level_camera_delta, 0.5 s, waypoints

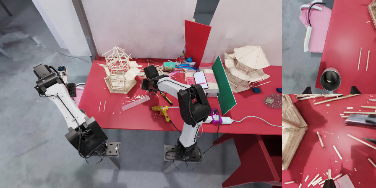R 42 760 581, -21 84 51, 95 29 -8, 2. L -370 616 434, -14 86 49, 98 6 17, 49. Camera 849, 0 82 57, 100 0 0

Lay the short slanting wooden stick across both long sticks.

R477498437497463493498 L500493492497505492501
